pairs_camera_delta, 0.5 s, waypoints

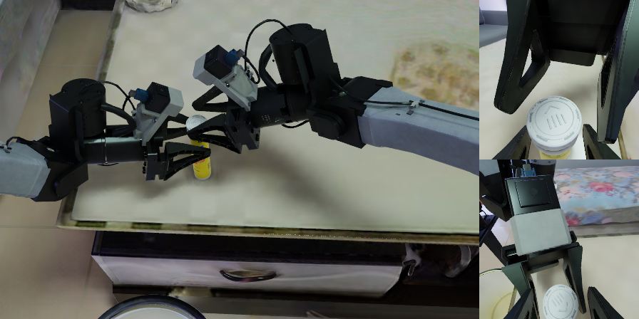R -62 -60 734, -93 14 34, 8 -82 57, 54. L -63 -31 771, 95 -6 30, 23 79 -57, 52. Camera 718, 0 -57 -82

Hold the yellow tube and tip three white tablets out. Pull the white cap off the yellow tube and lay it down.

R: position x=+1 y=+1 z=+1 rotation rx=-0.5 ry=+0.4 rz=-0.2 grip=-10 | L: position x=+0 y=-1 z=+0 rotation rx=+0.3 ry=+0.0 rz=+0.0 grip=-26
